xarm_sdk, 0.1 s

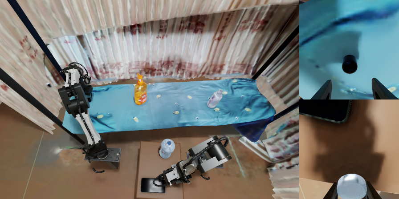R -76 -155 345, 1 -2 -100, 97 25 0, 37. L 361 488 542, -1 0 -100, -4 -100 0, 56. Camera -200 33 1385, 55 1 -83, 5 -100 2
right.set_servo_cartesian([-75.6, -155.0, 345.1, 179.8, 1.1, 104.5])
right.set_gripper_position(338)
left.set_servo_cartesian([361.4, 488.1, 542.2, -179.8, 0.7, -2.1])
left.set_gripper_position(506)

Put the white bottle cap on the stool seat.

right.set_servo_cartesian([-78.4, -152.3, 345.1, 180.0, 0.0, 105.5])
right.set_gripper_position(0)
left.set_servo_cartesian([358.9, 491.1, 546.8, -180.2, 1.2, -0.4])
left.set_gripper_position(510)
